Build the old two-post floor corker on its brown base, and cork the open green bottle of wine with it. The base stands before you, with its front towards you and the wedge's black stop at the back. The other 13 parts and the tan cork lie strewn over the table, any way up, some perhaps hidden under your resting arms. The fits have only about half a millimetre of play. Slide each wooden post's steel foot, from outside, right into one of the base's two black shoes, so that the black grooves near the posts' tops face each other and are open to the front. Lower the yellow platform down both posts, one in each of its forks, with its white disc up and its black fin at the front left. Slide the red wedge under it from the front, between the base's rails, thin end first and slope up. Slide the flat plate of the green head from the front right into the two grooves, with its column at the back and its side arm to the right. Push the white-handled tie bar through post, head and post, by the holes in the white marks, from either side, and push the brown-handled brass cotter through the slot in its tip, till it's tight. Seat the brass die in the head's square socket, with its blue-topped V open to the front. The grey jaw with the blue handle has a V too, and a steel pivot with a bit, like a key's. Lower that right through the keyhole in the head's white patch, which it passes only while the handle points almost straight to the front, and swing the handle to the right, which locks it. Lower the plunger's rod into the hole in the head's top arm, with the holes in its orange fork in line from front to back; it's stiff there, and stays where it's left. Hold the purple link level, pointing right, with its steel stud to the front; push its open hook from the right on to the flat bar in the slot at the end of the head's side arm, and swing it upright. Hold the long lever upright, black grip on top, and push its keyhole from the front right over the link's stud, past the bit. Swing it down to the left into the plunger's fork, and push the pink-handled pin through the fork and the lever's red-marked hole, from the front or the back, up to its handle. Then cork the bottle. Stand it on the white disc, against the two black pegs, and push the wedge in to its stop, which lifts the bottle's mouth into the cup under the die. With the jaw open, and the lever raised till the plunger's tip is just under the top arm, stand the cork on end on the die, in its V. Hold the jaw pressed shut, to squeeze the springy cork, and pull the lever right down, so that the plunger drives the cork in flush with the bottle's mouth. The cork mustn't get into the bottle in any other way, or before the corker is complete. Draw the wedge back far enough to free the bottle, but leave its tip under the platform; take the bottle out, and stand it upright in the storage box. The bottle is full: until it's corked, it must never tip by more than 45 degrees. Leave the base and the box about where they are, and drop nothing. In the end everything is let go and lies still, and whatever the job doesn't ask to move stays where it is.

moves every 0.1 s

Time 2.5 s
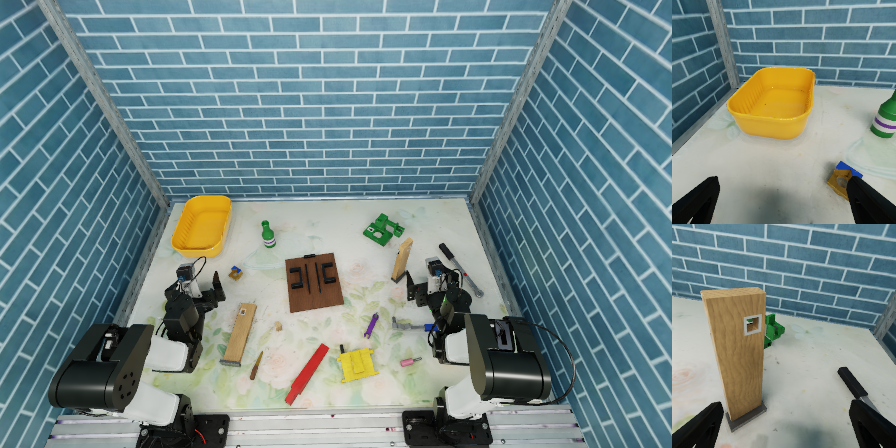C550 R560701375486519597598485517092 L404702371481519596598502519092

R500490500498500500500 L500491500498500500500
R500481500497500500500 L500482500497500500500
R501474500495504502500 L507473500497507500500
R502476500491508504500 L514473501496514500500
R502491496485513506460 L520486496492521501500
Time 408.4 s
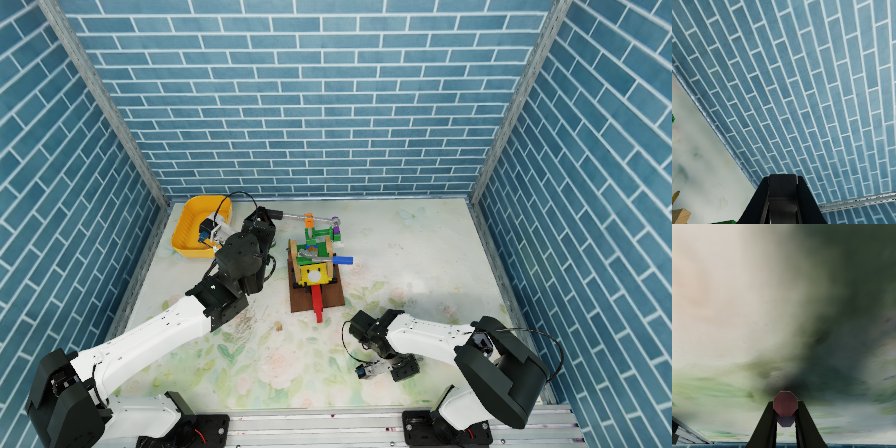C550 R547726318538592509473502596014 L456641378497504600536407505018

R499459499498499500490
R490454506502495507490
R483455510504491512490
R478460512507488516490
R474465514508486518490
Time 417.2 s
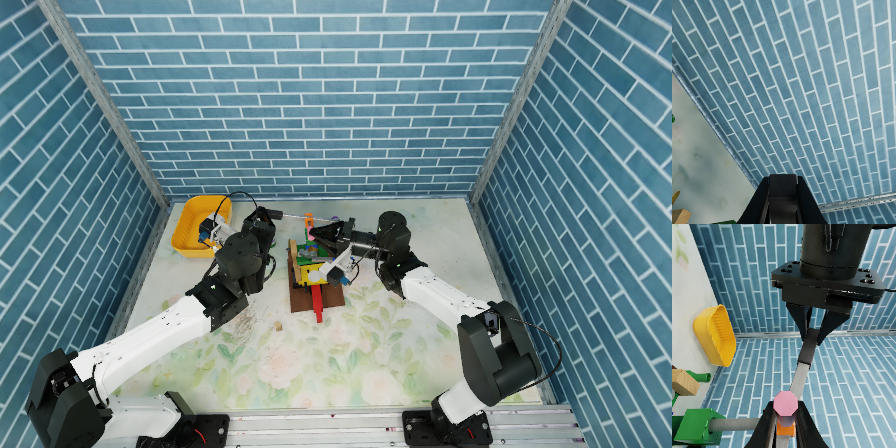C550 R484653370403501525499400500014 L456641378497504600536407505018

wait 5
R500500502
R499500505
R499500507
R499500509
R499500507
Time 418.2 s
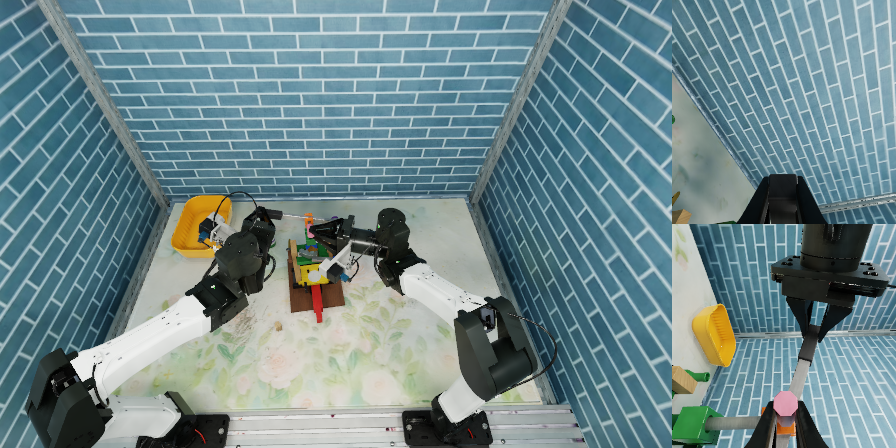C550 R483653372403501524499400500014 L456641378497504600536407505018

R500500503
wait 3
R500500502
R500500505
R499500507
R499500509
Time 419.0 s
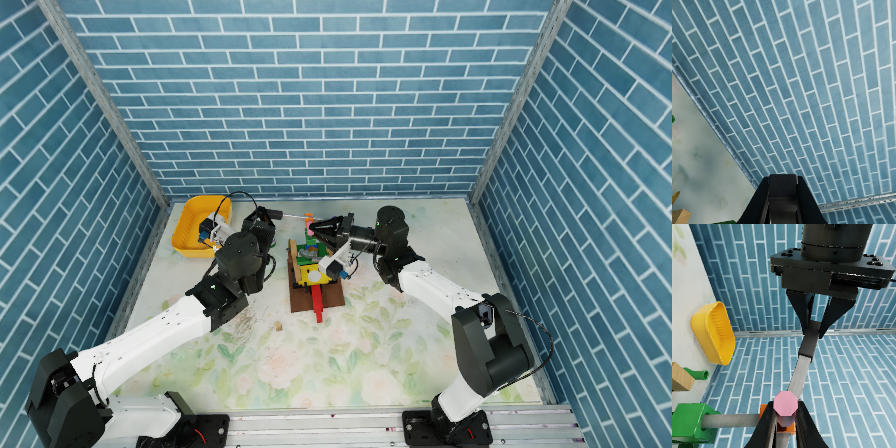C550 R483653374403500525499400500014 L456641378497504600536407505018

R499500506
R500500502
hold
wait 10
R500500501500500500526
R500500501500500500526
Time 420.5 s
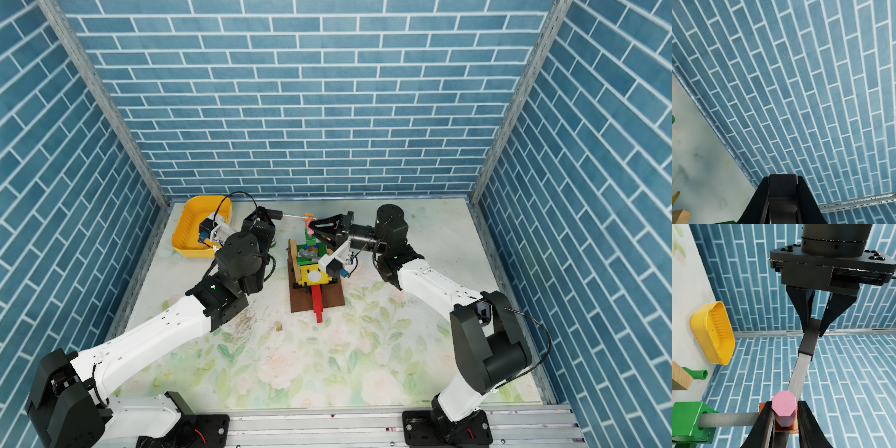C550 R483653375403500525500400499028 L456641378497504600536407505018

R500500501500500500521
R499501499
R498502498
R498502498
R498502498
R499501498
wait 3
L500500500500500500526
L500499500500500500526
L500499500500500500522
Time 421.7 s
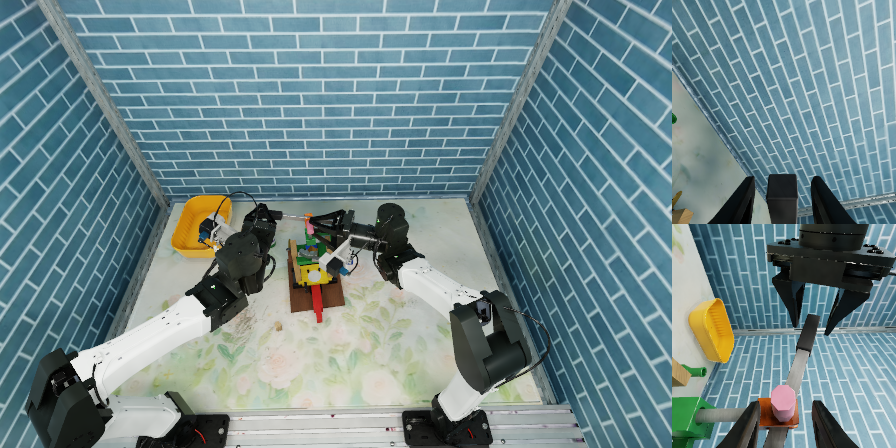C550 R483653375403500525500400499039 L456642378497505600536407506042

L500498500
L500497500
L500497500
L500497500
L500497500
L500497500
L500497500
L500497500
L500497500
L500497500
L500498500
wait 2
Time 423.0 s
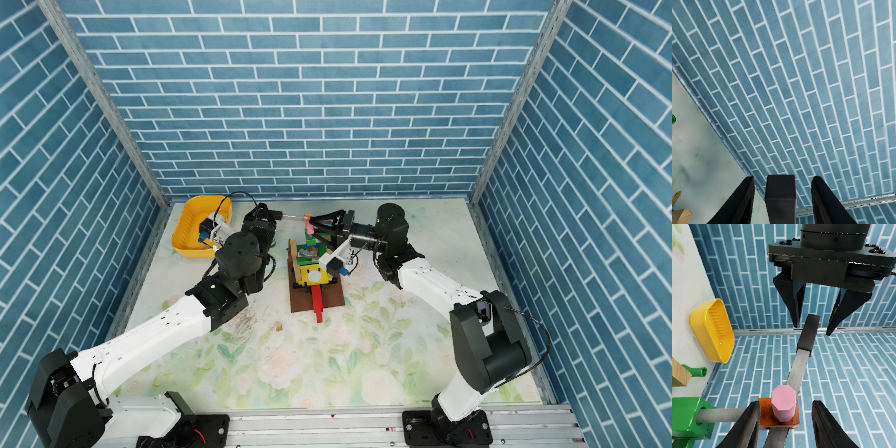C550 R483653375403500525499400499039 L456641378497504600536407505042

hold
hold
hold
R504501499 L500500496
R508501498 L500500492
R510500496 L499500489
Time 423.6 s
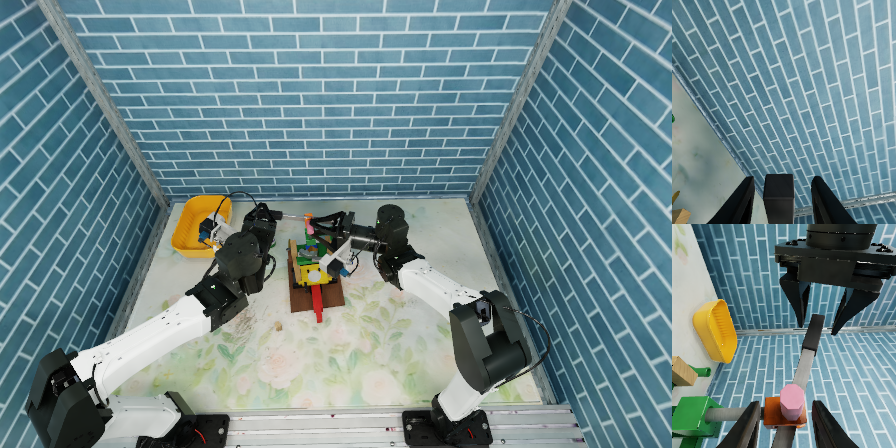C550 R484655375403502525499400501039 L456641378497504600536407505042

R513496495 L498500486
R517491493 L496500480
R519489491503499501500 L494503477
R528483488501499502500 L494500470499498503500
R535479486499500502500 L495497466499499505500
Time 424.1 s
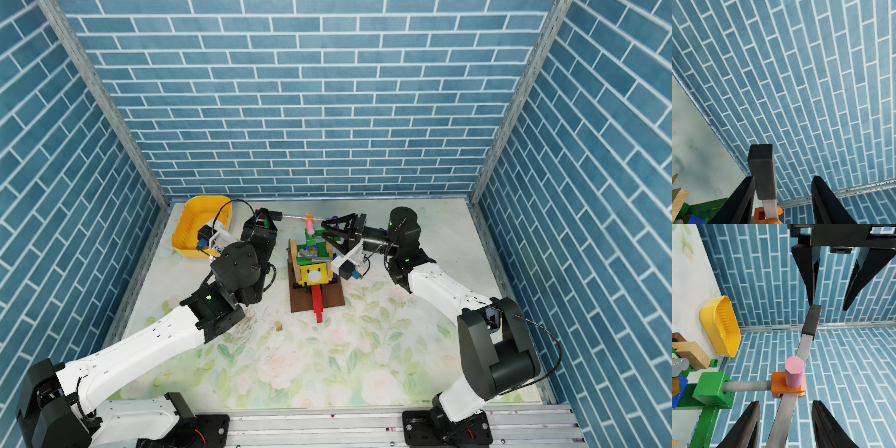C550 R492655374404502527499400502039 L459638370500501600534406501042

R530480487 L493497472499498505500
R525486487492501504500 L489517484500500512500
R521496488484503505500 L487540495500503519500
R515502491484502504500 L490541499499503518500
R517501493482505506500 L493535506501505519500
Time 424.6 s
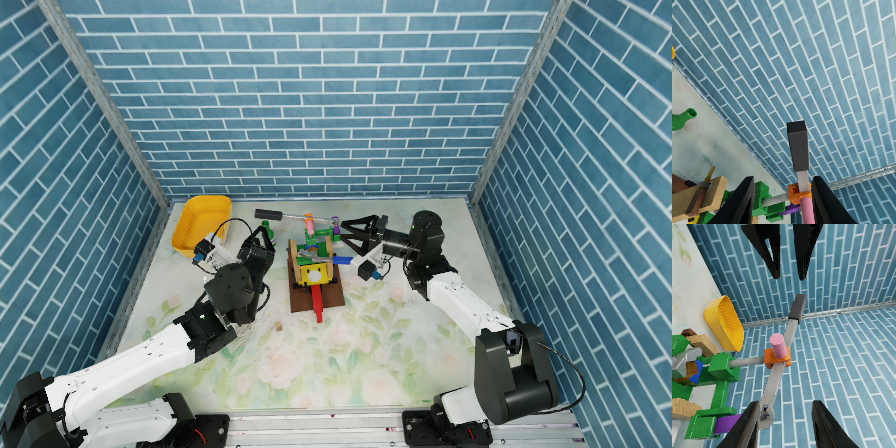C550 R502652371405501531503401514039 L456646365503503600548413501042

R517501493481506507500 L497527511504507518500
R521505491477508509500 L497534517504508522500
R522504492476509510500 L500539520503509524500
R521505494476510510500 L502537523503509525500
R520506496477510510500 L501534525504509524500
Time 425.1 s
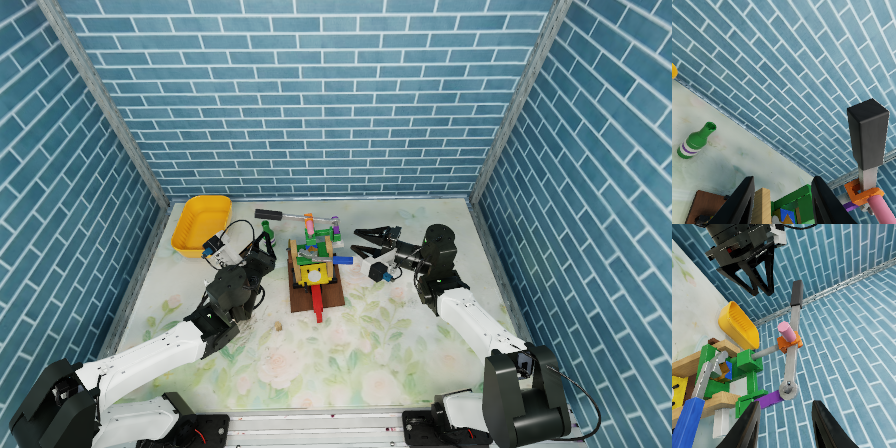C550 R509656366408502539514409540039 L454660373510503599570429496042

R516504498482509508500 L500524519504508519500
R516505499482509507500 L499524519504508518500
R517506498482509507500 L497524520504508519500
R516506498484508506500 L496525519503506517500
R517508498482508507500 L494530518503506519500
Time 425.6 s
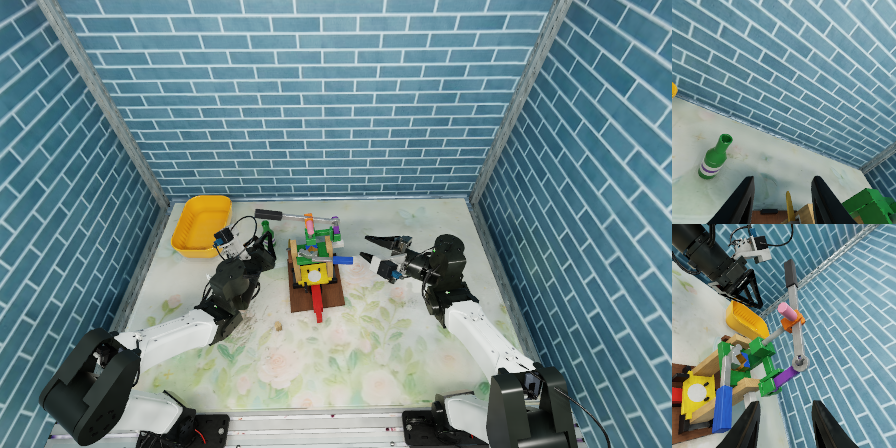C550 R515659364412505547525422557039 L452671383516505599584447489042

R517509498481509508500 L493531517504507520500
R515508498483508507500 L493526514504506518500
R516508497483508507500 L491529514503507519500
R517508497482509507500 L492529513504507520500
R516508497484508506500 L492526511504506517500
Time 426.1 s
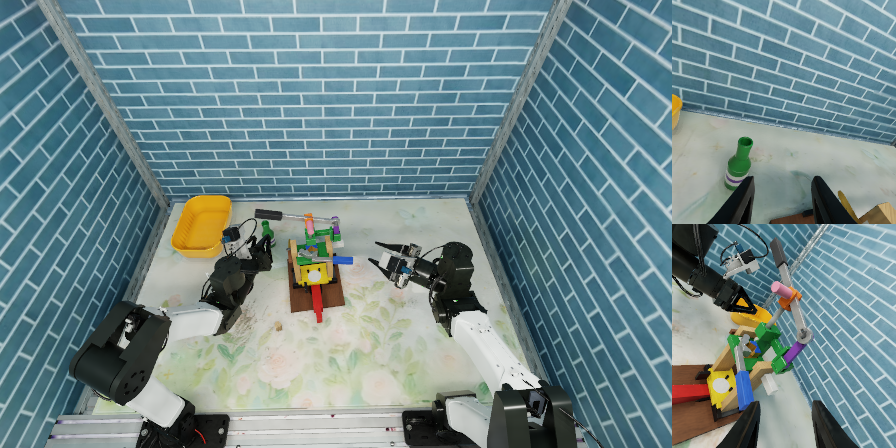C550 R521663363416509553537438569039 L448683390520508598593468483042

R515509496483508507500 L491530512503506517500
R516510496482508507500 L490529512503507517500
R515510497483508507500 L489527512503506516500
R514509496483508507500 L490527516504506515500
R514509495483507507500 L492524521506506514500
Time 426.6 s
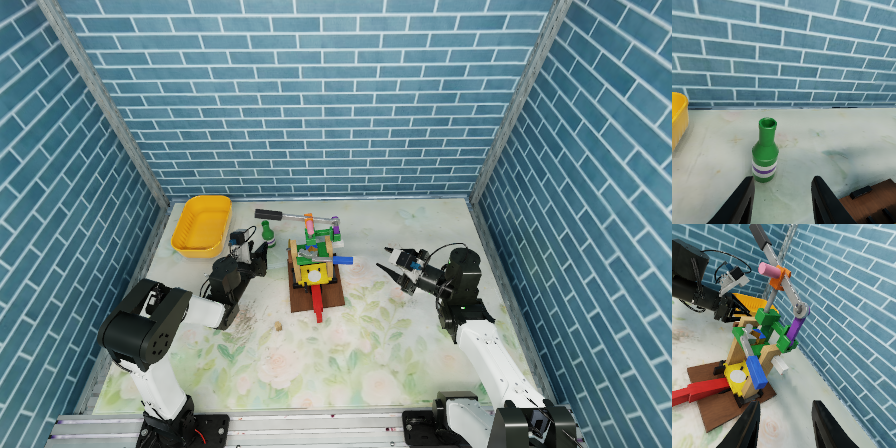C550 R526666361420514558547456576039 L443697396524514596597488477042

R514510495483508507500 L492523525507506514500
R515510494484508507500 L496518529506505511500
R513510494485508507500 L502510530505504507500
R512508494487507506500 L505504529504503504500
R510505496489506505500 L504505523503502502500
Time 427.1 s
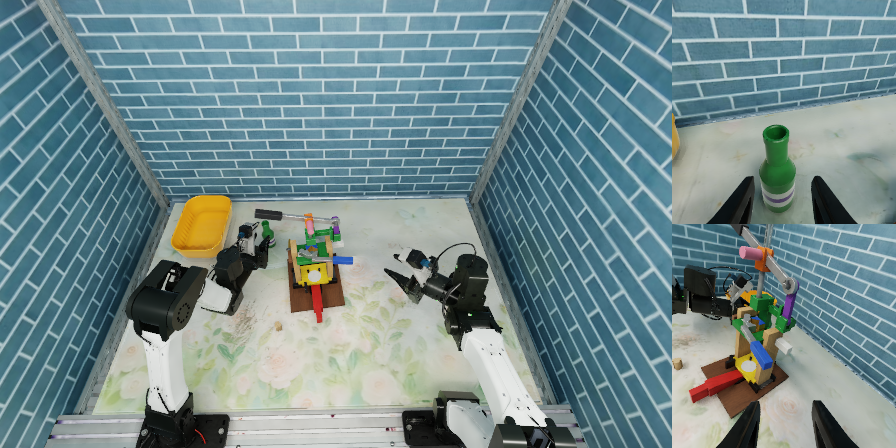C550 R531670359424520562557474578039 L443704409528511595596500472042

R511506495488506505500 L500508512
R512506494488507506500 L498509504
R512506493488507506500 L497507499
R508504494491505505500 L497505499
R507504495492505504500 L497505499
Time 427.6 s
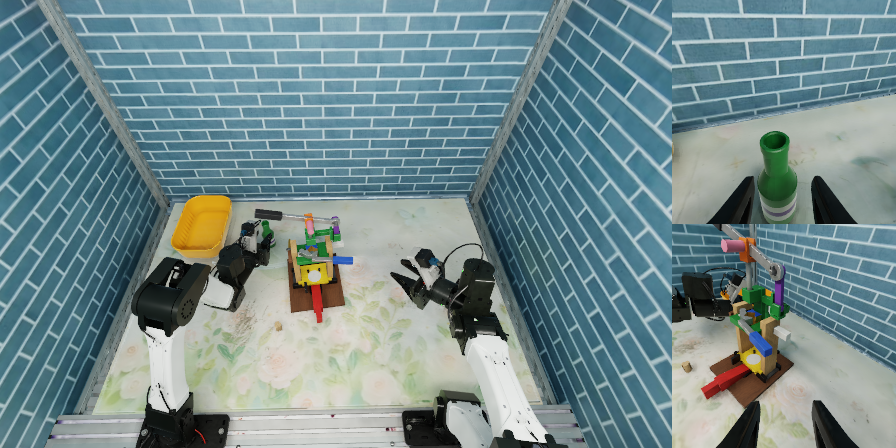C550 R535672356428524565564488576039 L443705411528511595596501471042

R507504496492504504500 L497505499
R508504495492505504500 L497504499
R508504495492505504500 L497504499
R507503494493505504500 L498503499
R505502496495503503500 L499502499
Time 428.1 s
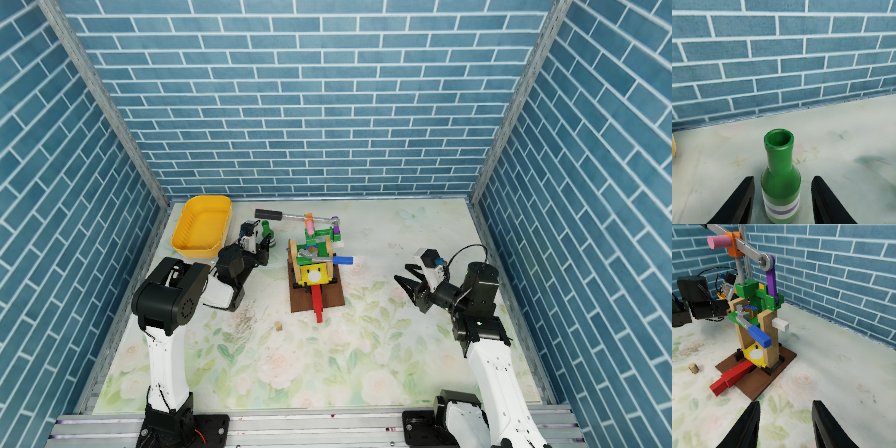C550 R537673355430527566568498573039 L443705411528511595596501472042

R504501498497502502500 L500502498
R502500499 L500501498
L500502499
hold
R501498500
hold
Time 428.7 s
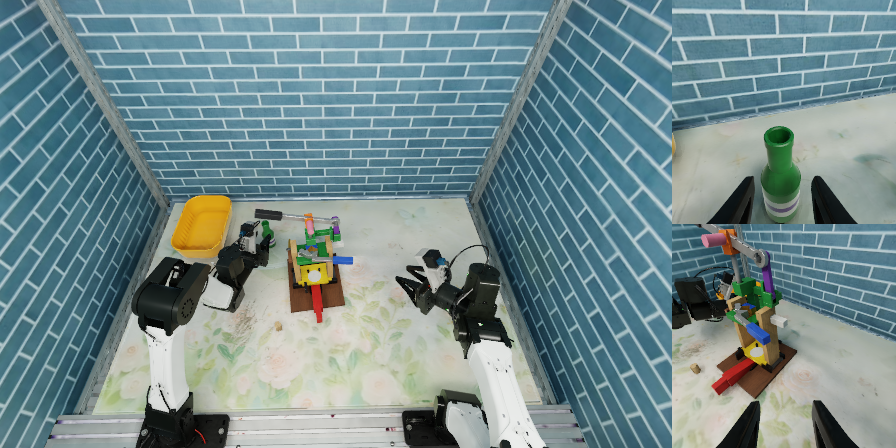C550 R538674354431528567570501572039 L443706411528511595596501472042

hold
R499498500
R499498500
R499498500
R499498500
R499498500
L500500500498495500500
L499502500496490500500
L498503500494485500500
L498503499493482500500
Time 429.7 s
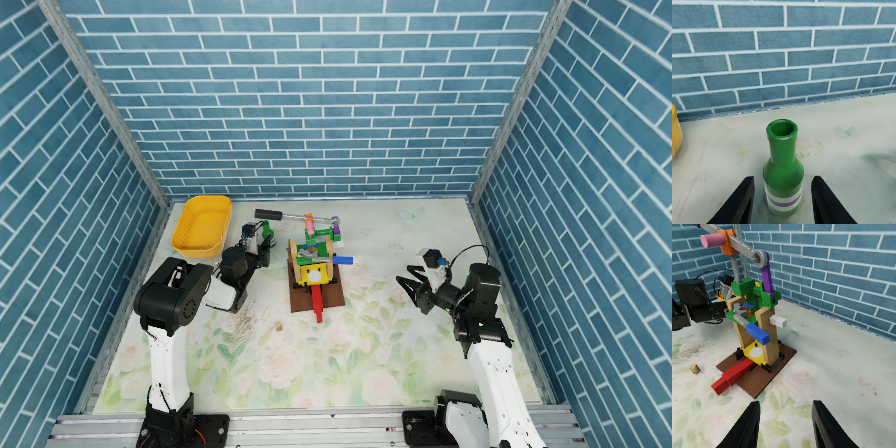C550 R538674354431528567570501572039 L443708411521515597598501479042

L498498499494482500500
L497491500495482500500
L498484501497482499500
L499478501499482499500
L499478501501486499500
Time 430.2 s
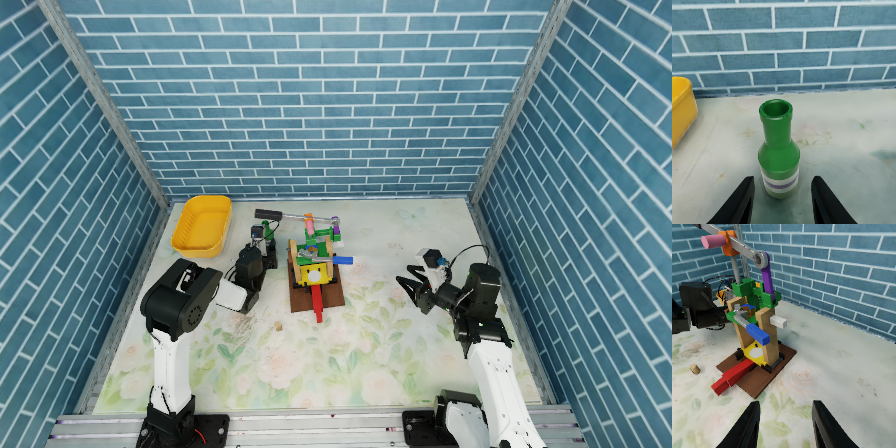C550 R538674354431527567570501572039 L445711409504523597600501496042

L496482501501490499500
L494484502501493499500
L496483502502495499500
L498481503502496499500
L499480503503497499500
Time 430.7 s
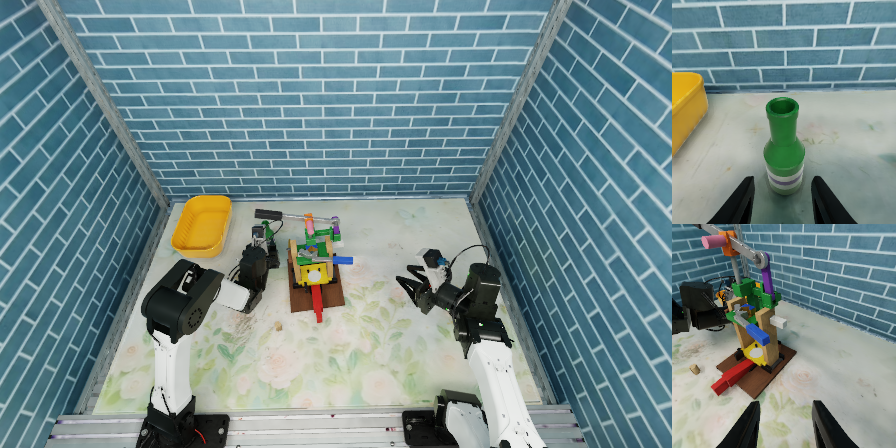C550 R538674354431527567570501572039 L444710409498524597600502502042

L499482503503498499500
L500488502
L500497500
L501502500
L501502499
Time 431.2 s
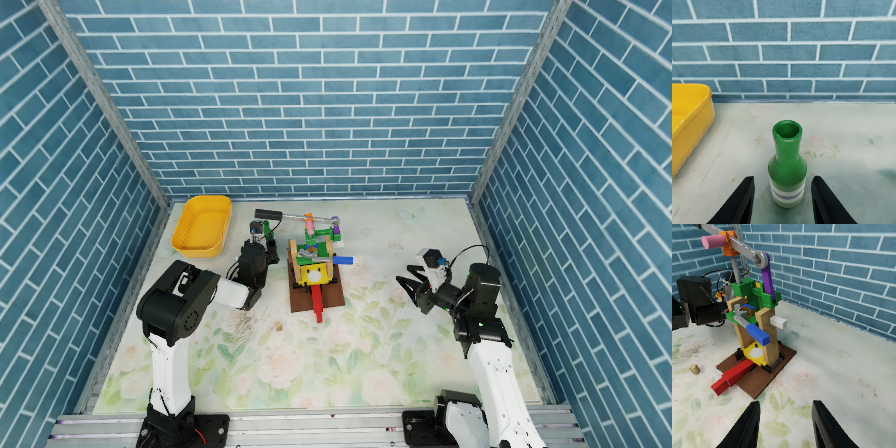C550 R538674354431527567570501572039 L443706410496521598600501504042

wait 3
L501503507
L501505514
L501507517499501500500
L501514516
L499523512495501502500
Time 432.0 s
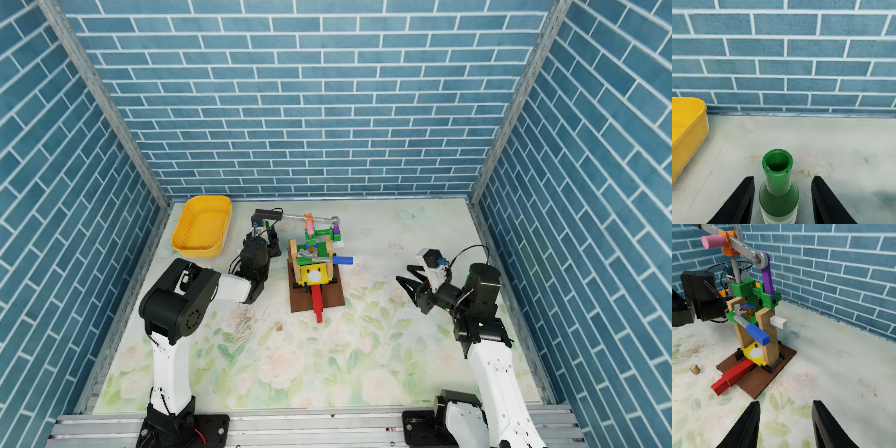C550 R538674354431527567570501572039 L445702414497518598600499503042

L497525511495501502500
L496523511495500502500
L496520508496501502500
L497519508496501502500
L496519508496501501500
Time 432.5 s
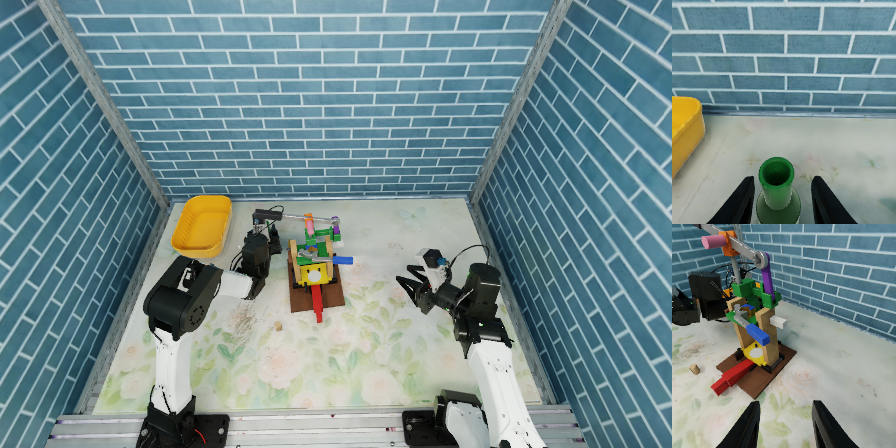C550 R538674354431527567570501572039 L445703417497518598600499504042

L496520509496500501500
L496520506496500502500
L497520503496501502500
L497519502496501502500
L497519502497501502500
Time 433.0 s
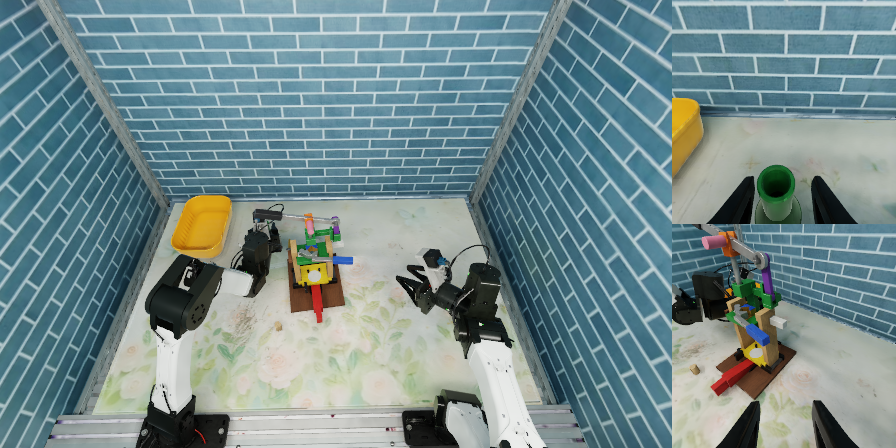C550 R538674354431527567570501572039 L445704419496519598600499504042

L497519502497501502500
L497516501497501501500
L499507501
hold
hold
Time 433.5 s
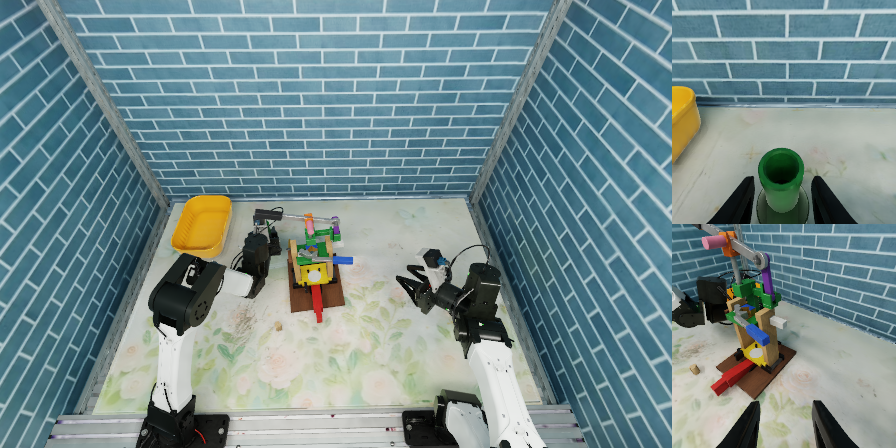C550 R538674354431527567570501572039 L444709419497522597600500503042

hold
hold
hold
L500498500501499500460
L500499500501499500460
L500499500500500500474
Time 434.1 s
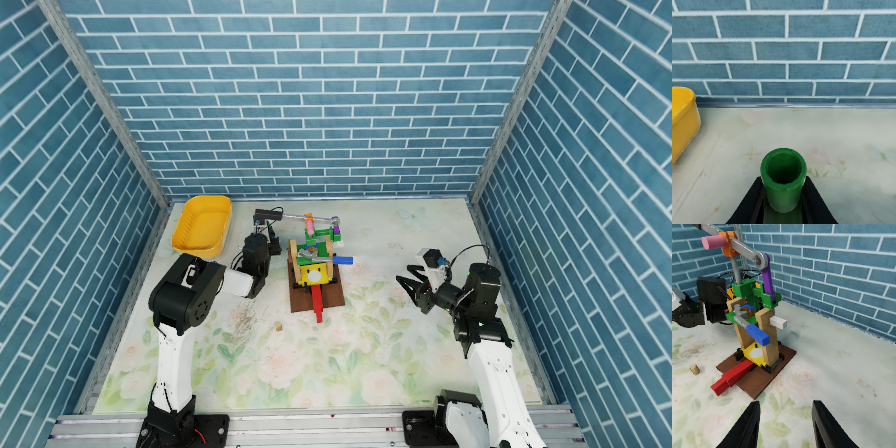C550 R538674354431527567570501572039 L444709419497522598600500503026

L500499500500500500475
L500499500500500500475
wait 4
L500493500
L500487500
L500478500498500501490
L500469499497500501490
L497457486497499500490
L496447475498498498490
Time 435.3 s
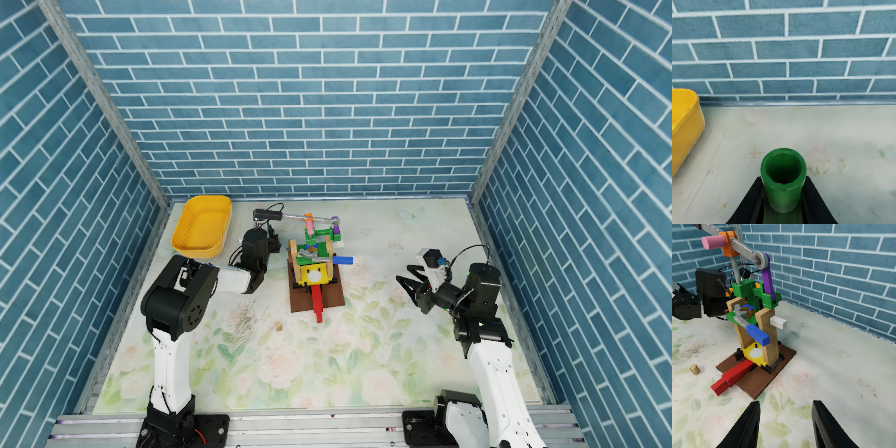C550 R538674354431527567570501572039 L443704418496527596600503503026

L493452463499496497490
L489467456497495497490
L490485457495495498490
L493494456494494499490
L496493455494492499490
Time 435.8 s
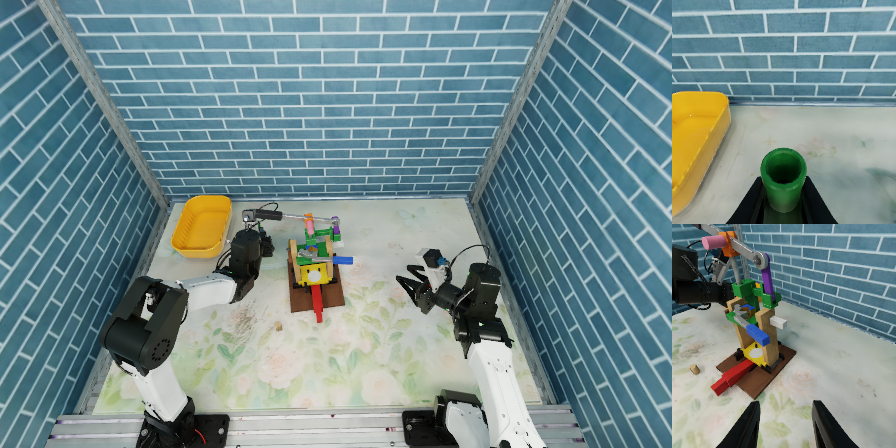C550 R538674354431527567570501572039 L441693403494531595600502506026

L498490457496492498490
L500487457498491498490
L500489456498490499490
L499493458498489499490
L503494458498490499490
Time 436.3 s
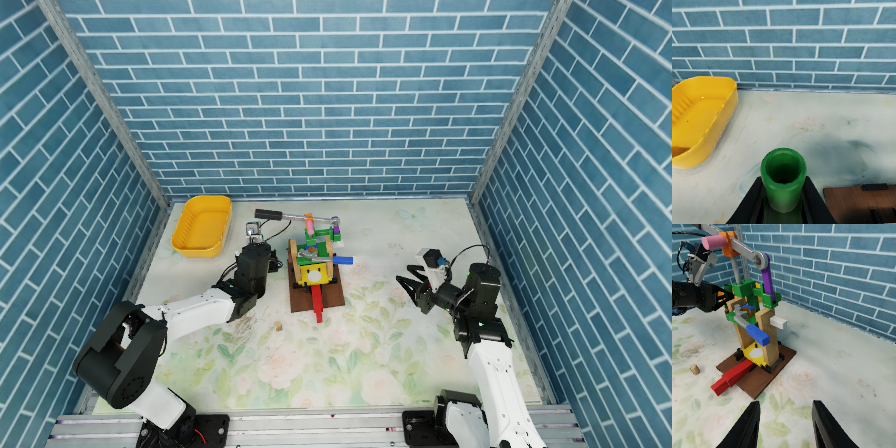C550 R538674354431527567570501572039 L447689388489534593599502511026

L503495457499490499490
L503496459499490500490
L505497459501491500490
L507497460502491500490
L506497463502492500490
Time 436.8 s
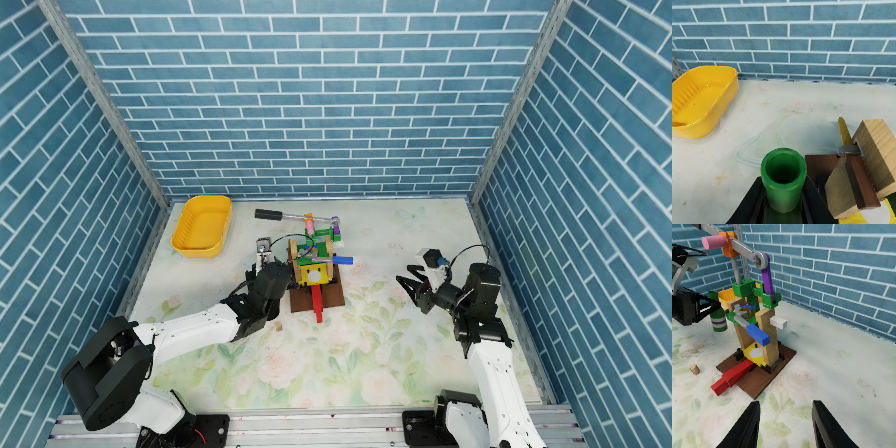C550 R538674354431527567570501572039 L456687374487535593599503513026

L510496466503493499490
L512494468505493499490
L513492472506493498490
L519491478507494498490
L524493485507494497490
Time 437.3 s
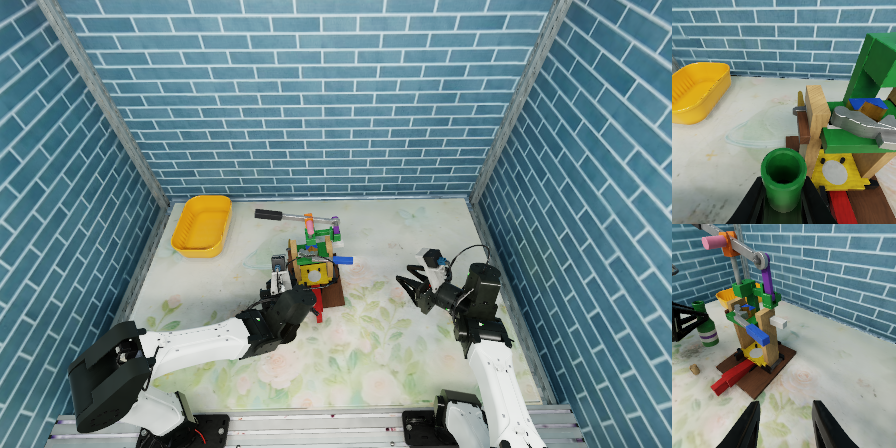C550 R538674354431527567570501572039 L467687362488532594599501513026

L529497487507495498490
L531502490506496499490
L531504493506496499490
L526505497506495499490
L519507503506495499490
